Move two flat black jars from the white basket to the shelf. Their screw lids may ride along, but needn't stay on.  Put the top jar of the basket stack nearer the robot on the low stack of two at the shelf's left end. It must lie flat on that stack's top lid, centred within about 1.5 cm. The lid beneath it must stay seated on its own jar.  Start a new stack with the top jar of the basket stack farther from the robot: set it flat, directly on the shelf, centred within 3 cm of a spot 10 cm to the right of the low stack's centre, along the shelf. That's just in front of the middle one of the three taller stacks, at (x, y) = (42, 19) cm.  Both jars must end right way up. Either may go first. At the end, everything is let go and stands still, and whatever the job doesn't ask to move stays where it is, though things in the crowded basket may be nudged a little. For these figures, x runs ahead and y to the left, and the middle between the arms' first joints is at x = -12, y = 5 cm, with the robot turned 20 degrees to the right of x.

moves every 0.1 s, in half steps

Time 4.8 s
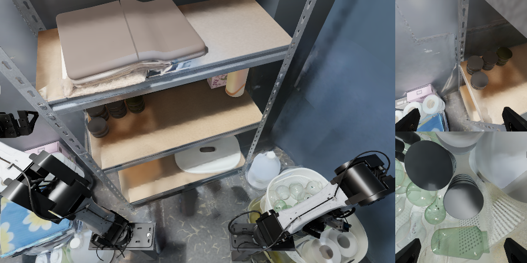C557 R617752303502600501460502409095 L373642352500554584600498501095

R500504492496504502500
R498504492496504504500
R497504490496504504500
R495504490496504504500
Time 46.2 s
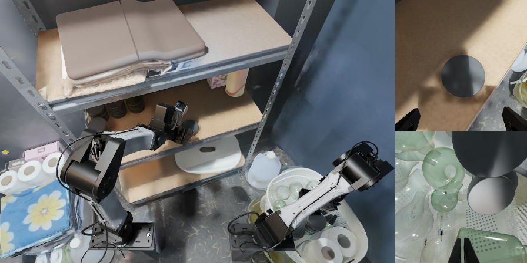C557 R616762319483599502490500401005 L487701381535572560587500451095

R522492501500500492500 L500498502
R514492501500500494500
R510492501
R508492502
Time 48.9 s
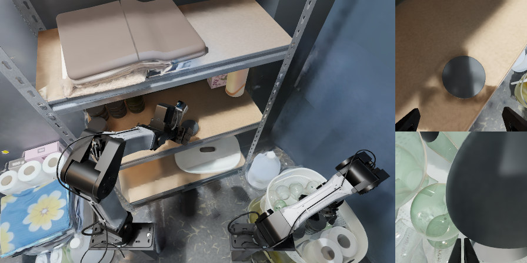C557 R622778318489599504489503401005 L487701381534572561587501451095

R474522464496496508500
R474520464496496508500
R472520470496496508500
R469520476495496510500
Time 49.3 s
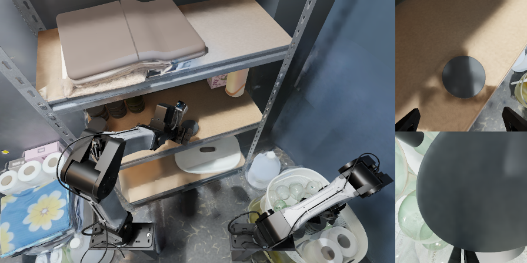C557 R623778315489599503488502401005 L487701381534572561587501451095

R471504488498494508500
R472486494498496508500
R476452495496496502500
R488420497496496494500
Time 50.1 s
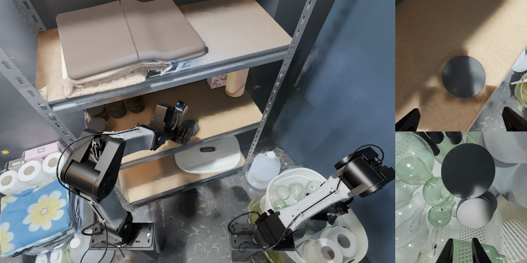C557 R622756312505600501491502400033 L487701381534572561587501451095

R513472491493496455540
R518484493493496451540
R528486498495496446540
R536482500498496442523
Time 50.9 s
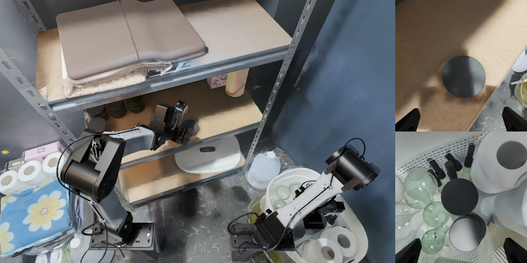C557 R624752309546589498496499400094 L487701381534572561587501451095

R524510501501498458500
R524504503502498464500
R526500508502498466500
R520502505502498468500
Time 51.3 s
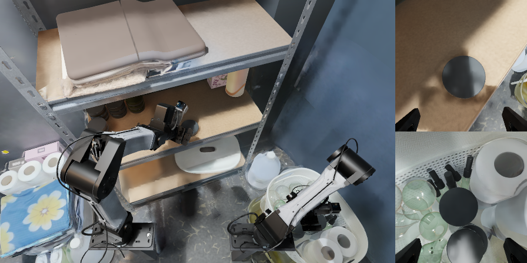C557 R626755308560580497496500400094 L487701381534572561587501451095

R512506503500498472500
R508502500499498478500
R510494505501498484500
R510492505501498488500
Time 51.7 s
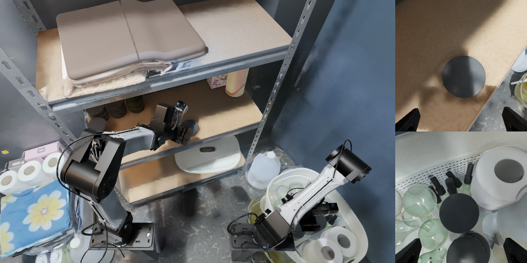C557 R628756308566575498496500400094 L487701381534572561587501451095

R504496504500498492500
R500500502498498494500
R498504500
R496506498
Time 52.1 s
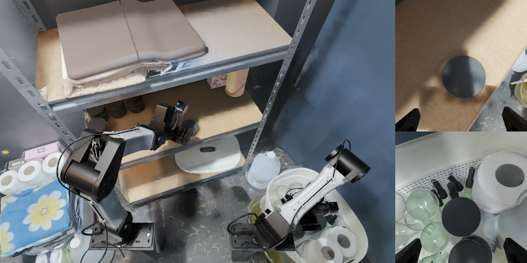C557 R628755309569573498497501400094 L487701381534572561587501451095

R496504498
hold
hold
hold
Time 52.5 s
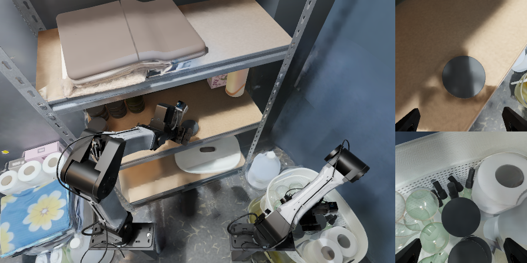C557 R628755309569572498497500400094 L487701381534572561587501451095

R496502498
R496502498
R512514507504496500500 L503506516502496500500
R527526518510492499500 L506514532506492500500
R535546516510492501500 L517532543506492500500
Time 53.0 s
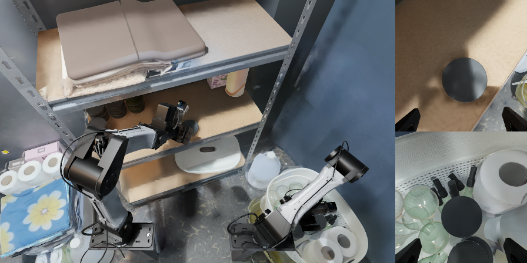C557 R629758309569572500499500400094 L488703383533572561587501451095

R541556515510490501500 L525542550506494498500
R536554508506492500500 L527540548504494498500
R528552504504492502500 L525532546504496496500
R518530505504494502500 L516512533506496496500
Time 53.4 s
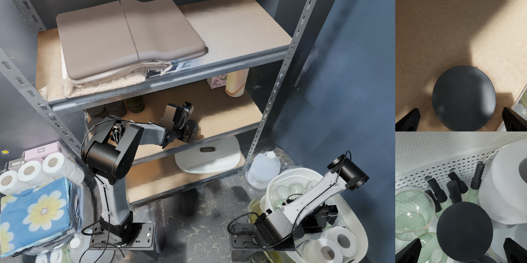C557 R634767310569572502501501400094 L492711389532573560587502452095

R516526505504494502500 L510510529506496496500
R514526503502496504500 L509512525504496498500
R510524503 L509512521
R508524500502498504500 L507514518
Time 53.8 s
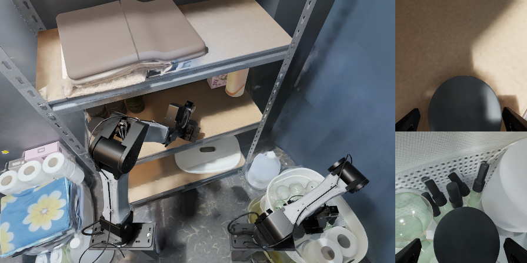C557 R637771310570572502502501400094 L494714392532573561588502452095

R506524500502498506500 L505512514
R502526498502498506500 L503510516
R502524496504498506500 L501508512
R502524496504498506500 L500502508
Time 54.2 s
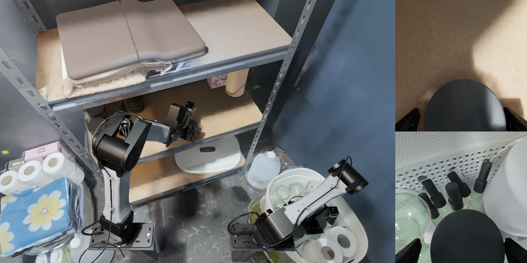C557 R638774310570572502502501400094 L495716393532573561588502452095

R506522498504498506500 L500500506
R502512500500500504500 L504498504502500498500
R494504498498500502500 L508500500500504496500
R490504495 L508500500
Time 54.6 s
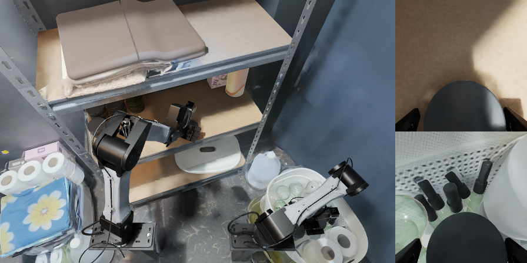C557 R640775310570572502501501400094 L495715393532572561588502452095

R491504491 L506502500
R492504494 L504502500
R494504496 L504502500
R494504496
R494504496 L502504500
R494504496
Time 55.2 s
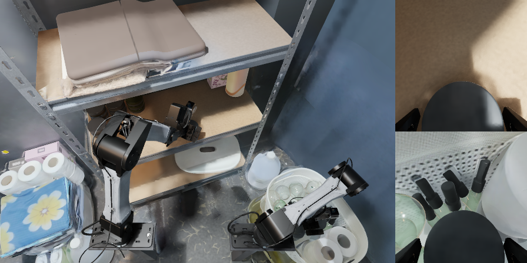C557 R639775309569572501501501400094 L495716393533572560587501451095

R496504498
R496502498
hold
hold
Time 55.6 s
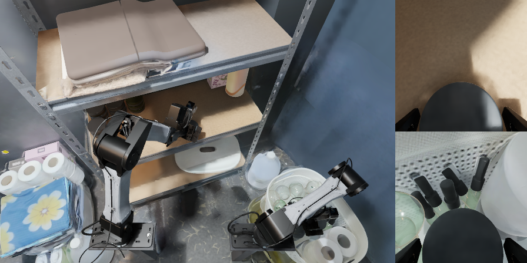C557 R639775309569572501501500400094 L496716394534572560587500451095

hold
hold
hold
R500502500500500500472 L500502498500500500472
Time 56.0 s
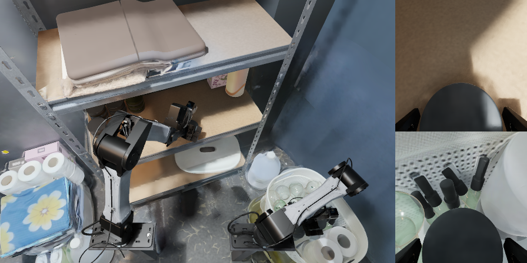C557 R639775309569572501501500400094 L496715394534572561587500451095

R500502500500500500472 L500502498500500500472
R500502500500500500484 L498502498500500502485
R500500500500500500489 L498502498500500502489
R500500500500500500489 L498502498500500502489
R500500500500500500489 L498502498500500502489
R498478500500502500490 L492484498
R496456500498504500490 L486468497
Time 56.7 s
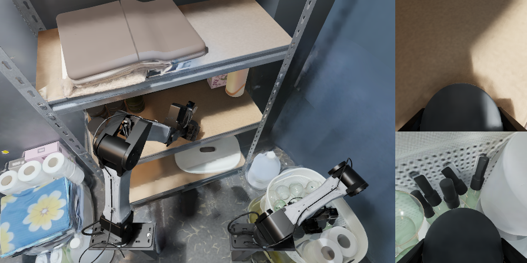C557 R637775308568573500501500400078 L496715394534572561587500450078

R490432499498504502490 L468444492500494502490
R496412506498504500490 L453422489502490502490
R497398514500502500490 L434420490504478500490
R487400511498500506490 L423438487504470500490
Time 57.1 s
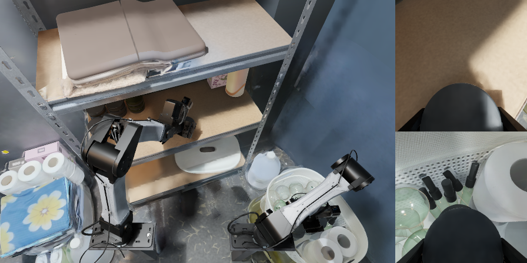C557 R634763308565576499502497400078 L490707393531571563589501454078

R486424505498500508490 L435468486500472500490
R484430507499496510490 L437486484496470502490
R479430511499492514490 L437482488498468500490
R479420519501488514490 L433474488500466500490
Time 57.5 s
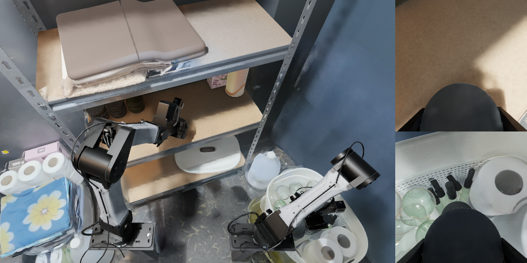C557 R631751308561579499503496400078 L482707390523573564594502465078

R484412531505482510490 L430466490502464498490
R482418537506478508490 L430466492504462498490
R476422537505476510490 L430470490502462498490
R476450527501480510490 L446476493502472500490
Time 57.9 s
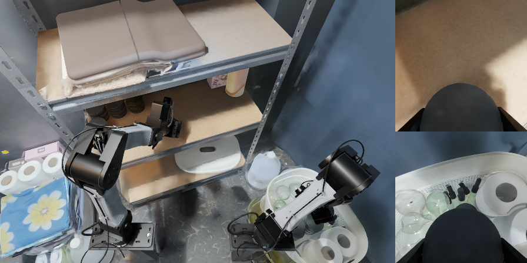C557 R630739312560580505510499401078 L474705389514573567597502478078

R466456532502476508490 L436476490502466500490
R452460537502470506490 L423474485502460500490
R435458546502464504490 L407470480502452500490
R433454550504462500490 L399466482502450500490
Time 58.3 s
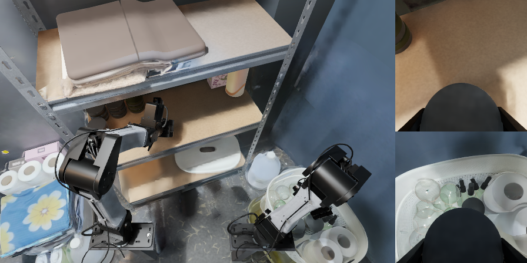C557 R623731317556581514525500403078 L464703387502573568600502496078

R427462550502462502490 L399468480502448500490
R421468543502464502490 L399472478500448500490
R421468543502464502490 L398476472500448500490
R421468541502464502490 L398476472500448500490
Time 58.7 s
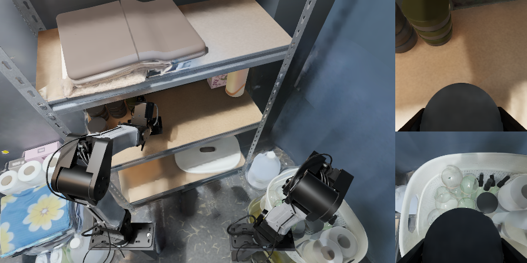C557 R610727324552582525544500410078 L450700385486573567598501518078

R423468539502466504490 L398476470500448502490
R422468537500466504490 L400476470500448502490
R420472535500466504490 L401476474502450502490
R418474531498468506490 L399476480502450502490
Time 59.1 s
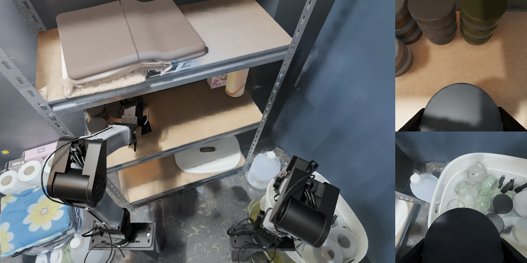C557 R598722331545582536562500422078 L436700381472574561592502540078

R431480522498476504490 L400476490506454502490
R447482517498482504490 L406476498508460502490
R471482512502492502490 L430478504508470504490
R491482509 L441484508506476504490
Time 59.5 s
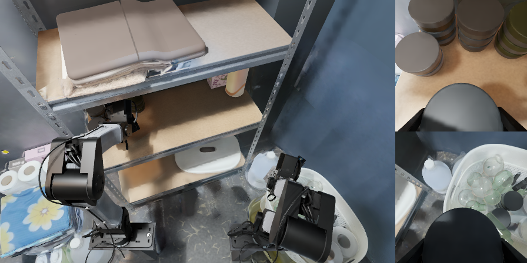C557 R589722332538585538571499430078 L424699380462574556584502555078

R501478512506502498490 L449488511506480504490
R505478516508504496490 L447488511506480504490
R505476518510502497490 L451486511508480504490
R507474520510502495490 L461482512508484504490
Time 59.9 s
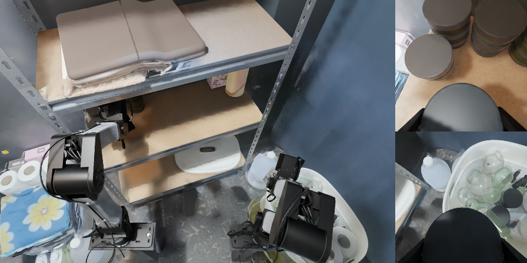C557 R589722332537585537571499430078 L419701380458574553580503560078

R509474521510502495490 L465480514508486504490
R507478518510502497490 L467480512508486504490
R505484514506502498490 L465480512508486504490
R504492508 L465482510508486504490
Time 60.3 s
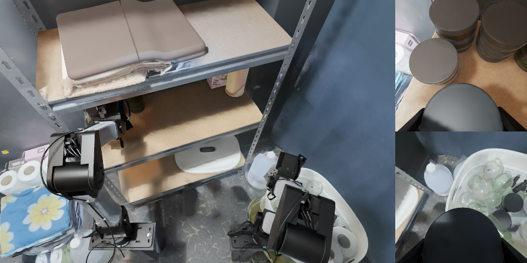C557 R589719334539583539570501429078 L416701381456574552578503562078

R502496504 L465482510508486504490
L471480508506488504490
L479480509506490504490
L483478509506490504490
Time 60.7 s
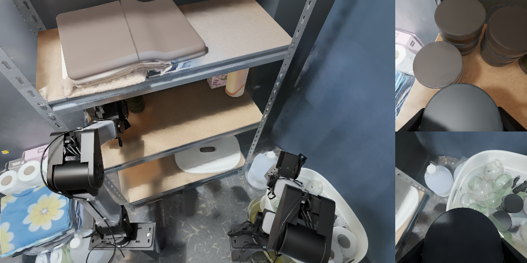C557 R590719334539583540570501429078 L414701382455573551577502564078

L484482505506490504490
L484482505506492504490
L486482503506492504490
L488484505504494502490
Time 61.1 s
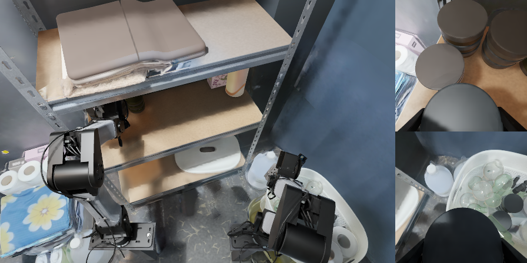C557 R590719334539583540570501429078 L413700382454572551576503565078

L490486503504494502490
L494490502
L498498496
hold
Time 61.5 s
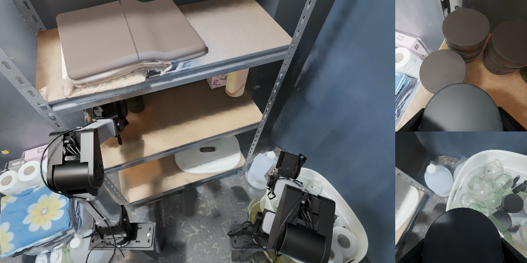C557 R590719334539583540570501429078 L412699383452571551574502567078

hold
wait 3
R482498505500494500490 L486504503498498500490
R463494510502486498490 L469506508498494498490
R439490516502478498490 L445510515496488498490
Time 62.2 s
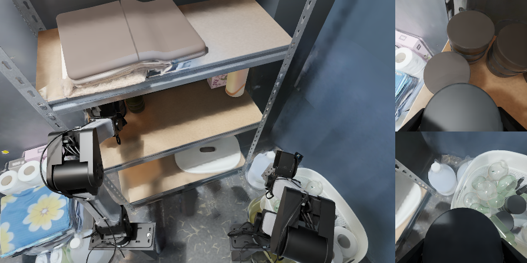C557 R586718336537583543575501433078 L409698383450571550572502569078

R427488516502476498490 L433518520494486498490
R421492509500476500490 L439522522494488498490
R422494505498478500490 L449524523494490498490
R425492508500478498490 L464520526498494498490
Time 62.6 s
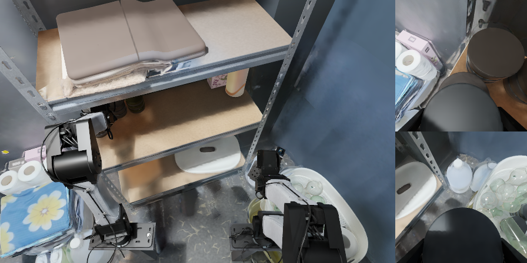C557 R571716339528582550586501449078 L398700386446571545566503575078

R425488512500478498490 L474518527502496498490
R427484516502478498490 L489526513500500498490
R429484518502480498490 L496534504498500498490
R429488518502480498490 L506530504498504496490
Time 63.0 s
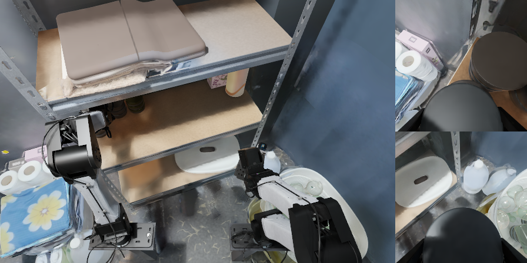C557 R557714343520581555593501465078 L396702388445572543564503576078

R429492516500478498490 L510528505498506492490
R427490518500478498490 L510522505500506494518
R425488519502476498490 L506518504500504496518
R423486519502476498490 L504514504500502498513
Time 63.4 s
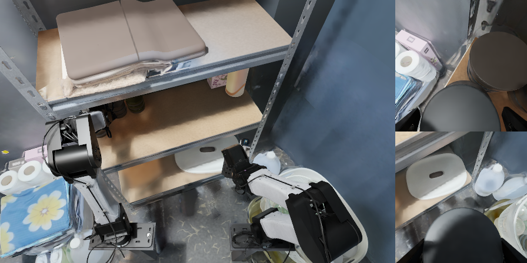C557 R543712346511581558598501480078 L396702388446572544565502576094

R425488519504474498490 L502514502
R422488523504474498490 L500510504
R420488525504474498490 L498508504500500500500
R416484529506472498490 L512494493
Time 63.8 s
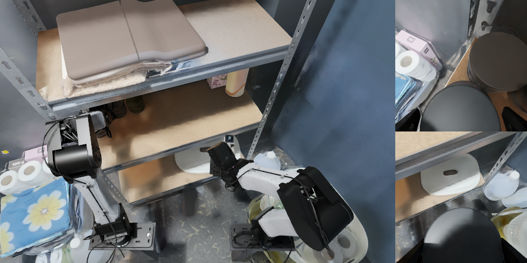C557 R531711348503581558600501495078 L396702388446572544565502576094

R412482531506468500490 L527480484500502500500
R414484529506468500490 L538468472
R410486529506466500490 L557464457500510500500
R406488526504466500490 L569472448500516500500
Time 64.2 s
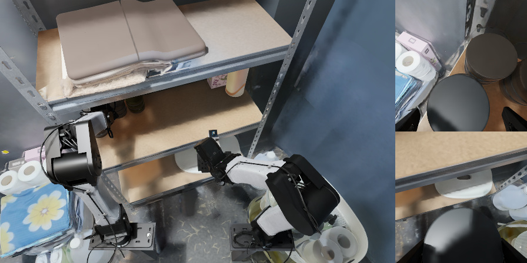C557 R518708353494580560599499510078 L401696385446570547566501575094

R404490526504464502490 L576486440496518502500
R404490528504466502490 L576494440496520502500
R404492530506466504490 L576498440496522502500
R404494530506466504490 L572498438498522502500
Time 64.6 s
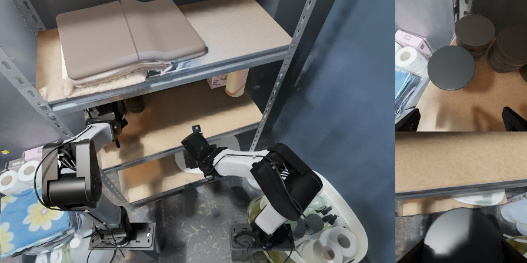C557 R506707357486579560597499523078 L411694377450569552572500569094

R402494530506468504490 L564498434498524502500
R402494532506468504490 L560498430496524502500
R400494532506468504490 L555500425494524502500
R404496532506468504490 L549504421494526502500
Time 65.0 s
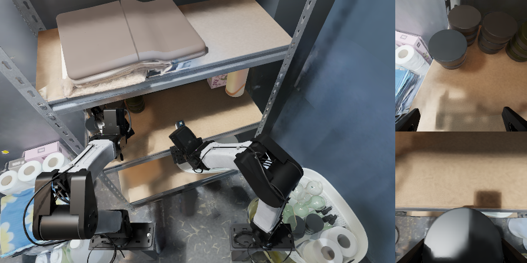C557 R492706362478578559593499536078 L420691367455568558579499561094

R404500532506470504490 L541508412492526502500
R404500534506470506490 L536512408490526499500
R404502534506472506490 L536512408488526499500
R404502534506472506490 L536514408486528499500
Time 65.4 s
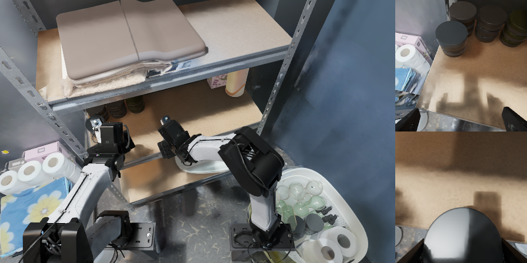C557 R477706369469576557588500548078 L425687353460565565585499553094

R404502534506472506490 L538520404484530499500
R404504534506472506490 L533526414482526499500
R406504534506474506490 L531530424480524499500
R406506534506474506490 L525536449480518499500
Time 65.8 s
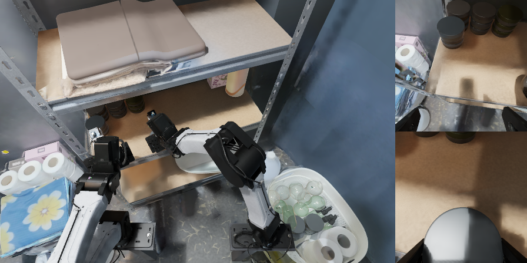C557 R463706376461573556582500557078 L428684342465564569589498546094

R406508532504474504490 L520538469480516499500
R408512529504472504490 L515538481482512497500
R410516527502472502490 L515530489486510497500
R414520525502472502490 L514526493490510497500
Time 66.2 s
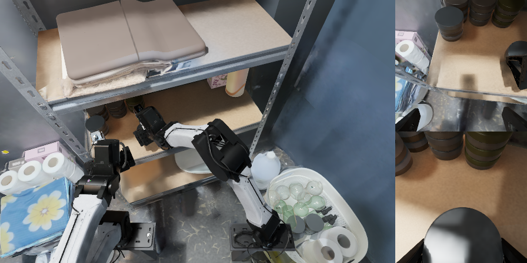C557 R449705383453569555576501565078 L429686339467567567590500544094

R414522525500474502490 L512522495492510498500
R414524523500474500490 L508520494492508500500
R415524521500472500490 L506512498496504500500
R419530521498474498490 L504504500
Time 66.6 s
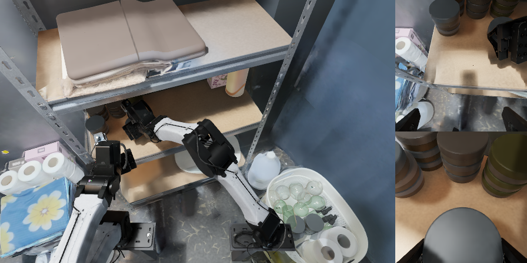C557 R436705390447566552570500571078 L430688338470569565591501541094

R423536519496478496490
R437546516492484494490
R451554509491488491490
R472564498489490489490
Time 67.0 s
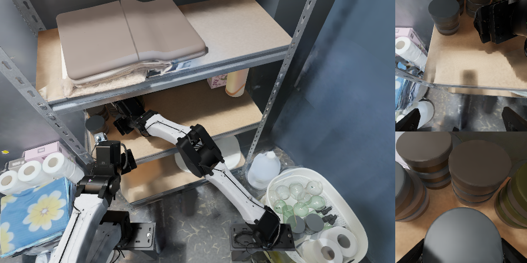C557 R425706396444566550567500574078 L430689338470570565591501541094

R482568493489490489490
R491568489491492491490
R493564490492492494490
R493536490496492498514
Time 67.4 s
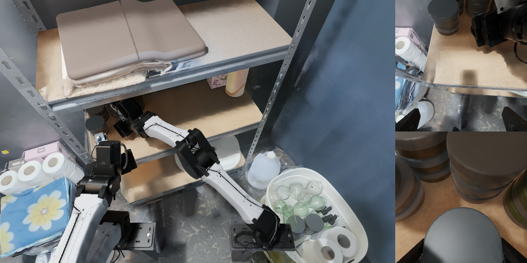C557 R424713397446570548566500575079 L430689338470570565591501540094

R488506493500492502508
R486496495502492504515
R486496495502492504507
R486496495500494504505
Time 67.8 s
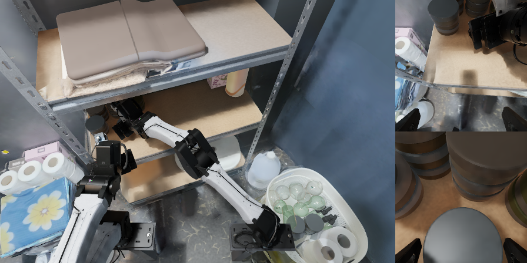C557 R424714397446570547566500575093 L430689338470570565591501540094

R486496495500494504500
R488498495500494504500
R492510492498494502500
R505502484
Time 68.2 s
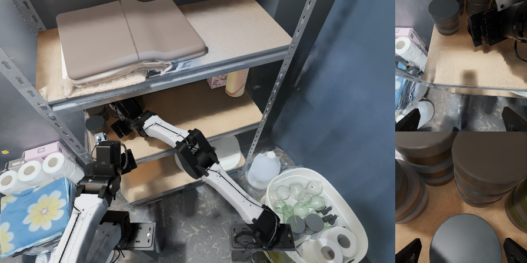C557 R423711397444568547565501576093 L430689338470570565591501541094

R517488479
R530464472
R528416476506498504500
R525406479508500506500
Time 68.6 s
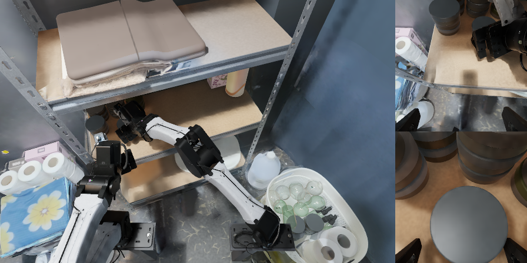C557 R428714391447573543564501577093 L430689338470570565591501541094

R515406489509500511500
R511416491509500511500
R510430493508500508500
R513442491506500504500
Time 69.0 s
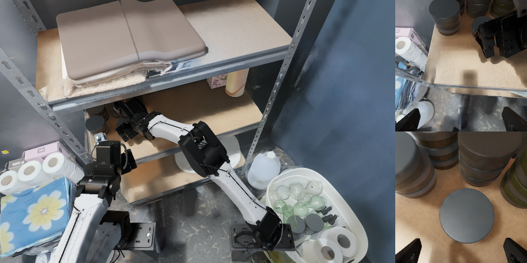C557 R431707389445571544564501577093 L430689338470570565591501541094

R510446493506500504500
R510444493506500506500
R510444493506500506500
R510442493506502506500
